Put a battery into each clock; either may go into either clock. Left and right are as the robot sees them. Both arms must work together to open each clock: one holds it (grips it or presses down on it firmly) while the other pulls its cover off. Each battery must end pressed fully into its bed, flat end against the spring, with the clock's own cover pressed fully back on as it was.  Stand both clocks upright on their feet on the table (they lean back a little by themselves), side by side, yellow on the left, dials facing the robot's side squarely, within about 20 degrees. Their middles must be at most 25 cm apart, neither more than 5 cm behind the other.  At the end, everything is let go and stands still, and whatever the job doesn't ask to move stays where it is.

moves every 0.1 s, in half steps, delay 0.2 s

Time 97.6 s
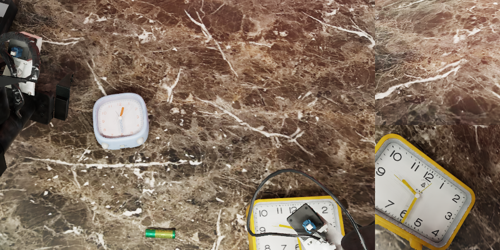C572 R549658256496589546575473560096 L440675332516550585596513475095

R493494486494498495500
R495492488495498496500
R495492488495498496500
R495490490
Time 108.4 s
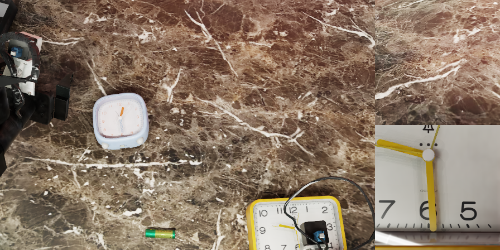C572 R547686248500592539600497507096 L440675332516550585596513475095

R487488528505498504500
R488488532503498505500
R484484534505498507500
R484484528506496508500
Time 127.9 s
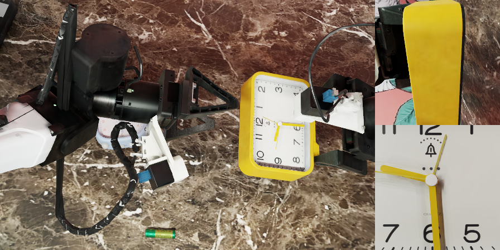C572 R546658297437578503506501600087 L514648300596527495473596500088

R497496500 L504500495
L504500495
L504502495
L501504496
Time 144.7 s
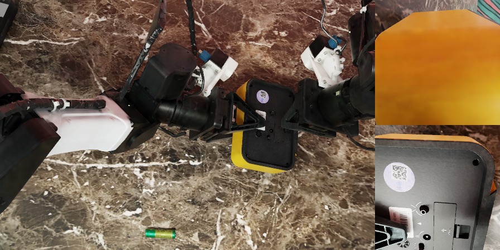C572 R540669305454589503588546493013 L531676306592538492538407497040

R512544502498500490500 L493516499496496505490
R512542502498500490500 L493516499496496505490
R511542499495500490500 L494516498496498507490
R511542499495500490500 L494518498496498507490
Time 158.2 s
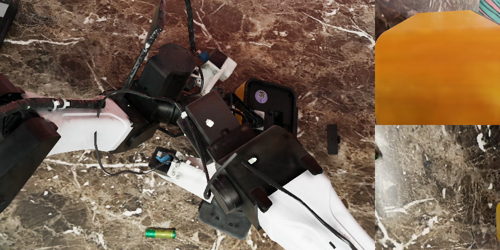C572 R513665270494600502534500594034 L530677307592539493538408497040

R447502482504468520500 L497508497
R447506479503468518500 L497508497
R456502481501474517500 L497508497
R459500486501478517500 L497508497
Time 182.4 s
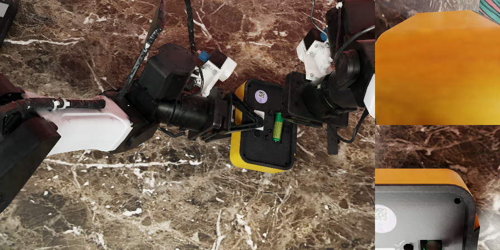C572 R540674311468594508594533491000 L530677307592539493538408497040

R497502495 L497508497
R497502495497496503500 L497508497
R497502495497496503500 L497508497
R497502495 L497508497
R495500496 L497508497
R495500496 L497508497
R497498497 L497508497
R496498499 L497508497
R496498499 L497508497
R496496499 L497508497
R496498499 L497508497
R496498499 L497508497
R496498499 L497508497
R496498499 L497508497
R496496499 L497508497
R497498500 L497508497
L497508497
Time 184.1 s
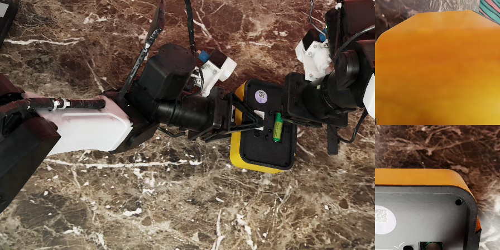C572 R540674311467594508594534491000 L530677307592539493538408497040

L497508497
R494508498 L497508497
R488520498 L497508497
R487530494 L497508497
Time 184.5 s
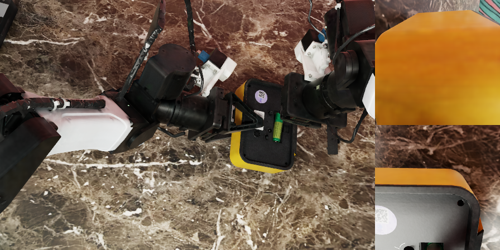C572 R540674311466594507594534492000 L530677307592539493538408497040

R488536490 L497508497
R490532487 L497508497
R489530485 L497508497
R490534481 L497508497
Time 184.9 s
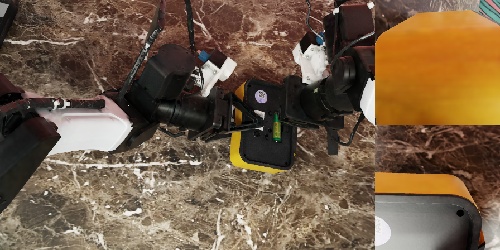C572 R539677311465593510593535492000 L530677307592539493538408497040

R488540477493500499500 L497508497
R488540477491500498500 L497508497
R487544476491500498500 L497508497
R485550474488500498500 L497508497
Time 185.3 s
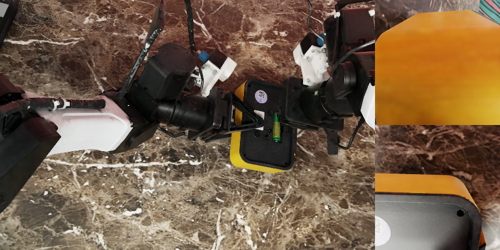C572 R539677311465593512593536493000 L530677307592539493538408497040

R483554470488500498500 L497508497
R483558470487498497500 L497508497
R483558470487498497500 L498508499
R483558470484498497500 L497508497
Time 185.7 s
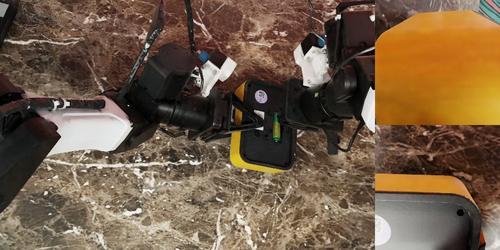C572 R539677311465593514593536493000 L530677307592539493538408497040

R483558470484498497500 L497508497
R483558470484498497500 L497508497
R483558470484498497500 L498508499
R483558470484498497500 L498508499
R483558470484498497500 L497508497
R483558470484498497500 L497508497
R491534477484498497500 L498508499
R497510485484498497500 L500508497
R501492483484498497500 L500508497
R504476483487498497500 L498508499
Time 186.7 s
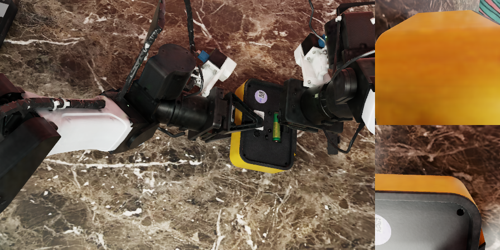C572 R539677311465593513593536492000 L530677307592539493538408497040

R502478460491498498500 L498508499
R498484443 L497508497
R498484453 L498508499
R491498461 L500508497
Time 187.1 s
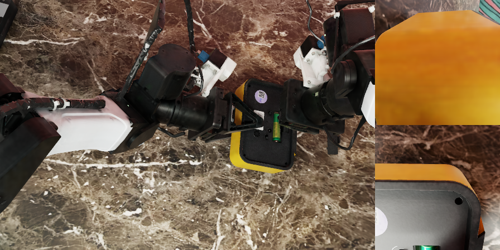C572 R540677308465593508593535491000 L530677307592539493538408497040

R486512483 L500508497
R485512487 L498508499
R483520483 L498508499
R481528479 L498508499
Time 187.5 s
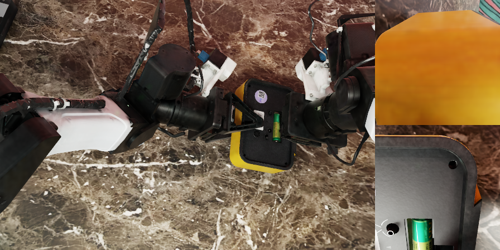C572 R540677304465593509593535491000 L530677307592539493538408497040

R479534475 L498506499
R479534475494498498500 L498508499
R478540473491498498500 L498508499
R476546469488498498500 L500508497
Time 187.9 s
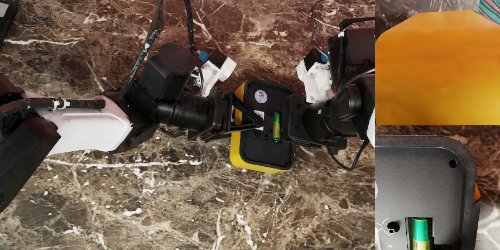C572 R540677304465593512593536492000 L530677307592539493538408497040

R476550466488496498500 L497508497
R474556465488496498500 L498508499
R474558462487496497500 L498508499
R474558462484496497500 L498508496
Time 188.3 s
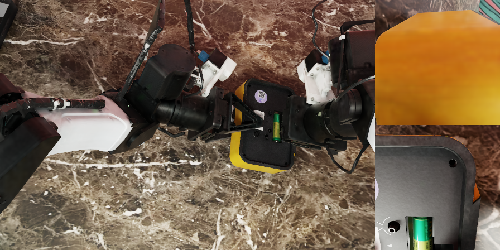C572 R540677304465593514593536492000 L530677307592539493538408497040

R474558462484496497500 L498508496
R474558462483496496500 L498508499
R474558462481494497500 L498508499
R474558462481494497500 L498508499
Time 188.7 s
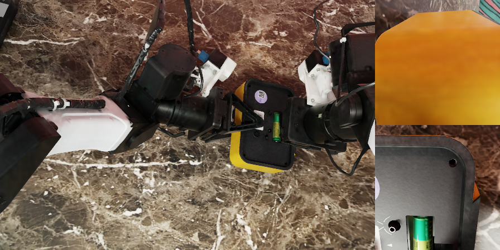C572 R540677304465592516593536492000 L530677307592538493538408497040

R474558462481494497500 L498506499
R474558462481494497500 L500508497
R474558462481494497500 L500508497
R485522474481494497500 L498508499
R497486485481494497500 L498506499
R501456490480494502500 L500508497
R505430491482492506500 L498508499
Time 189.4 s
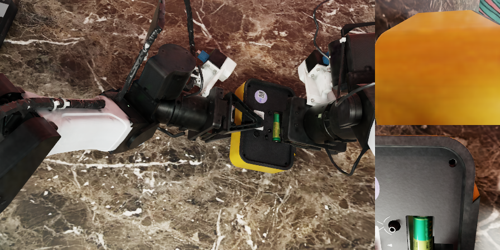C572 R540677304465593513593536491000 L530677307592538493538408497040

R508412491485492508500 L500508497
R507412485484492510500 L500508497
R507446477484494507500 L498508499
R502476473485496505500 L498508499
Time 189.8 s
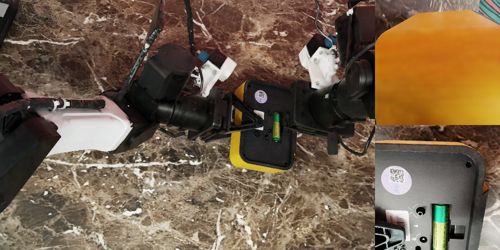C572 R540665306462592508592538493000 L530677307592538493538408497040

R496494473487498502500 L500508497
R497494485493498502500 L500506497
R499494492 L498508499
R497494495 L498508499
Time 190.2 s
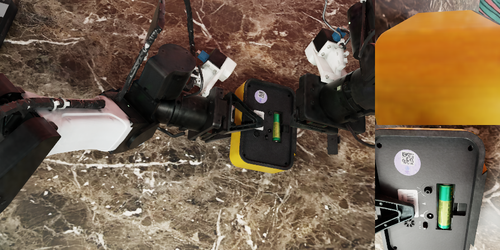C572 R541663304461592502592539492000 L530677307592538493538408497040

R498492496 L500508497
R498492496 L500508497
R498492496 L498506499
R498492496 L500508497
R498492496 L500508497
R498494499 L498508499
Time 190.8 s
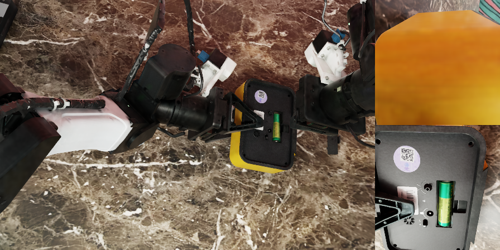C572 R541663303461592501592539492000 L530677307592538493538408497040

R498494499 L498508499
R498494499 L500508497
R498494499 L498508499
R498494499 L500508497
R498494499 L498508499
R498494499 L498508499
R500494500 L500508497
R499494502 L500508497
R500494503 L498508499
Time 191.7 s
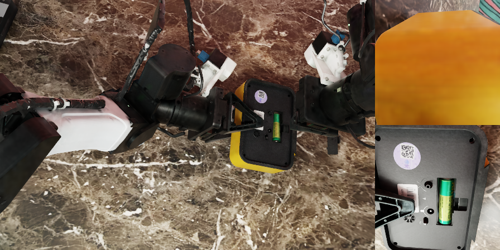C572 R540663303460592500592539492000 L530677307592538493538408497040

R500494503 L498508499
R500494503 L500508497
R499494504 L498508499
R499494504 L498508499
R496506526507502495500 L500508497
R495516543511504491500 L500506497
R498518546510506488500 L498508499
R500530540510506488500 L498508499
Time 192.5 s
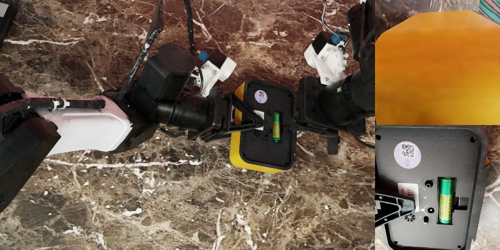C572 R540663304461592502592539492000 L530677307592538493538408497040

R501534533509506489500 L500508497
R502534528509506489500 L498508499
R504536520506506490500 L500508497
R502538510502504491500 L500508497
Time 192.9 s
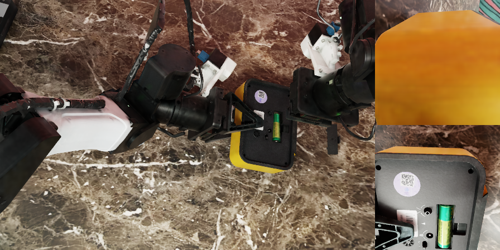C572 R540666309463593507593537493000 L530677307592538493538408497040

R502538507499504492500 L498508499
R503536505500504494500 L498508499
R503538503500504494500 L498508499
R504536501500504494500 L498508499
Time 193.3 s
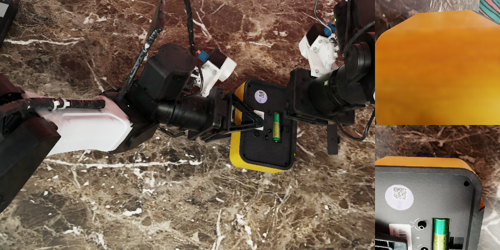C572 R540669310465593507593536493000 L530677307592538493538408497040

R503532503500502494500 L500508497
R503526503500502494500 L500508497
R503522503500504494500 L498508499
R503520500500504494500 L498506499
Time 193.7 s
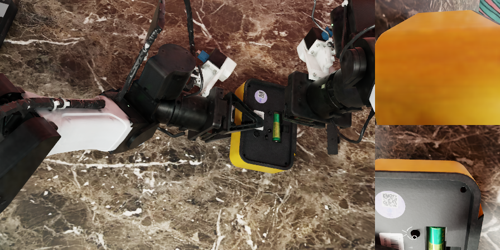C572 R540671310465593507593536493000 L530677307592538493538408497040

R503520500498504493500 L500508497
R504518498498502493500 L500508497
R503516500498502496500 L498508499
R503516500 L498508499
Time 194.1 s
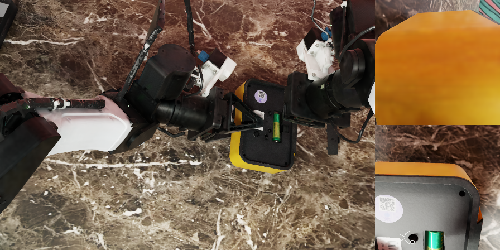C572 R540672310465593508593535493000 L530677307592538493538408497040

R503516500 L498508499
R503516500 L500508497
R503516500498502496500 L500508497
R503516500 L498508499
R503514500 L498506499
R503514500 L500508497
R503512500 L500508497
R503512500 L498508499
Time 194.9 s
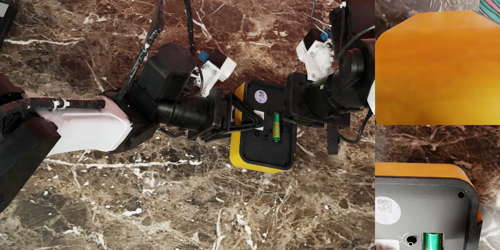C572 R540673310465594507593535492000 L530677307592539493538408497040

R503512500 L500508497
R503510500 L500508497
R503510500 L498506499
R501510498 L498506499
R501510498 L500508497
R501510498 L498508499
R503510497 L498508499
R501510496 L498508499
R500508497 L500508497
R500504500 L500508497
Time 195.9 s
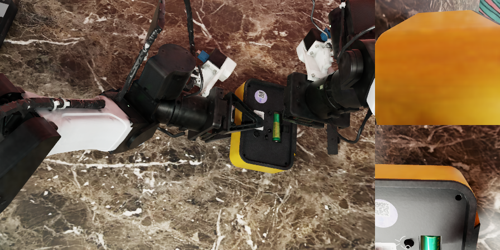C572 R540674310466594507594534492000 L530677307592539493538408497040

L500508497
R496518499 L500508497
R492530501 L498506499
R488538495 L498506499
R490538494 L500508497
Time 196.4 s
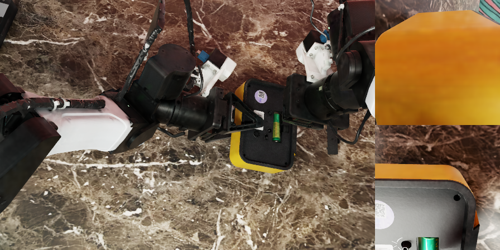C572 R540675310466594507594534492000 L530677307592539493538408497040

R493524496 L500508497
R492532491 L498508499
R490540487 L498508499
R489544485 L500506497
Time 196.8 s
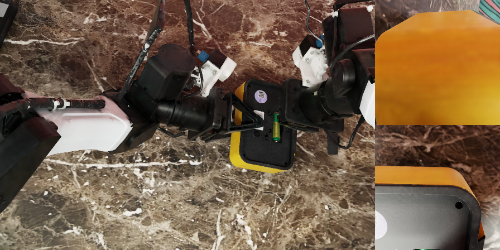C572 R539677310466594509593535492000 L530677307592539493538408497040

R489544485495500496500 L498506499
R489550482493500496500 L498508499
R487554481493498496500 L500508497
R484560479493498496500 L500508497
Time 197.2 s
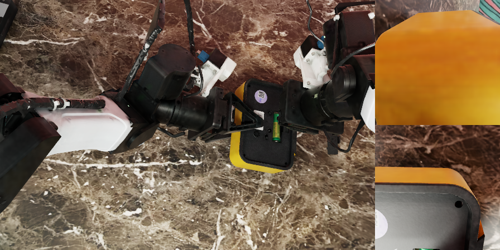C572 R539677310466593511593535492000 L530677307592539493538408497040

R485564477490498497500 L500506497
R485564477488498495500 L500508497
R485564477488496495500 L498508499
R485564477488496495500 L500508497
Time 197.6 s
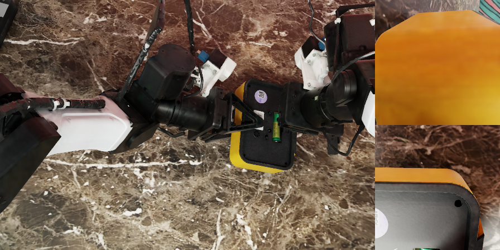C572 R539677310466593513593536492000 L530677307592539493538408497040

R485564477488496495500 L500506497
R485564477485496496500 L498508499
R485564477485496496500 L498508499
R485562477485496496500 L500508497
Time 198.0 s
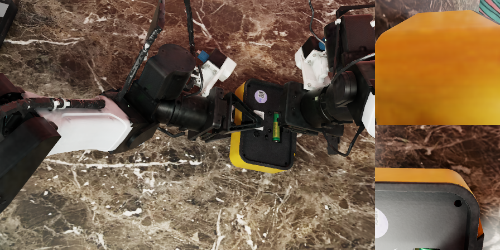C572 R539677310466593514593536492000 L530677307592539493538408497040

R485564477485496496500 L500506497
R492540485485496496500 L500508497
R498516493485496496500 L498508499
R502498488487496494500 L498508499
R504482485490496497500 L498506499
R501484464495496496500 L500506497
R499488449 L500508497
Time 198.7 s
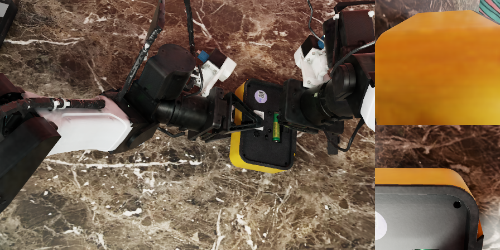C572 R539677309466594510593535490000 L530677307592539493538408497040

R498488456 L498508499
R493502462 L498508499
R487516478 L498508499
R486516483 L498506499
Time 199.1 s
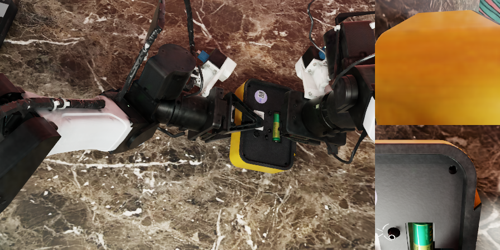C572 R540677304467594508594534490000 L530677307592538493538408497040

R484526479 L498508499
R482534474494498500500 L498506499
R482540472493498499500 L498506499
R482540472490496499500 L498506499
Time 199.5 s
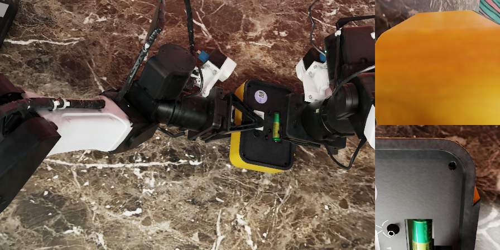C572 R540677304467594512594534491000 L530677307592538493538408497040

R481544470488496498500 L498506499
R479550466487496500500 L500508497
R477556462487496500500 L498506499
R477560459486494498500 L498506499
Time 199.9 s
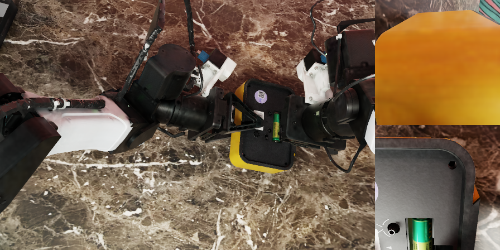C572 R540677304467593514594534491000 L530677307592539493538408497040

R475564458483494499500 L498506499
R475564458483494499500 L500506497
R475564458480494499500 L500506497
R475564458480494499500 L498506499
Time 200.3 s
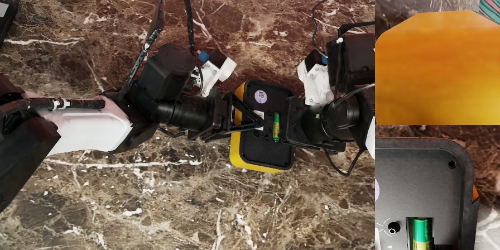C572 R540677304467593517594534492000 L530677307592539493538408497040

R475564458480494499500 L498506499
R475564458480494499500 L500506497
R475564458480494499500 L498506499
R475564458480494499500 L498506499
R475564458479494500500 L498506499
R487526468479494500500 L500506497
R497488479479494500500 L498506499
R502460486477492502500 L498506499
R504432485478490507500 L500506497
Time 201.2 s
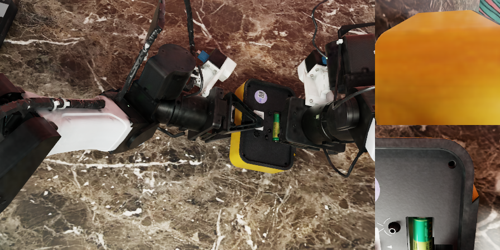C572 R540677304468593515594534491000 L530677307592539493538408497040

R508412488482490511500 L498506499
R504408485484490513500 L498506499
R505442478485494511500 L500506497
R501472474486496507500 L498506499
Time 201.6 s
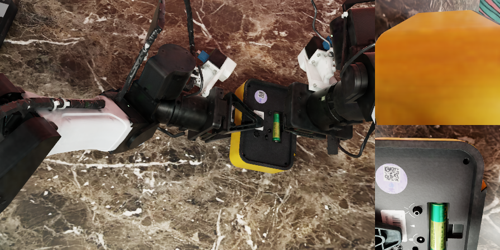C572 R540666306465593507593536492000 L530677307592539493538408497040

R498492475489496507500 L500506497
R498492487493496505500 L500506497
R497492495 L500506497
R497490497 L498506499
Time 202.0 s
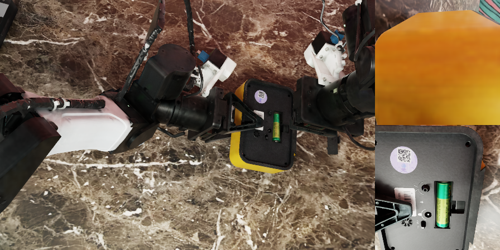C572 R540663303463593502593537492000 L530677307592539493538408497040

R499488502 L498506499
R497486503 L500506497
R497486503 L500506497
R497486503 L500506497
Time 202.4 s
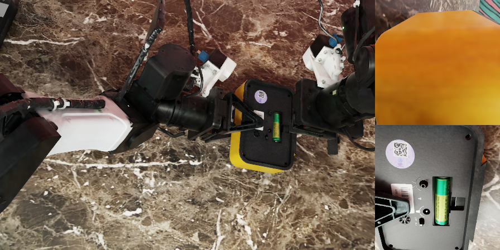C572 R540664302463593500593537491000 L530677307592539493538408497040

R497486503 L498506499
R497486503 L498506499
R499486504 L500506497
R500490503 L500506497
R502494501 L498506499
L498506499
L500506497
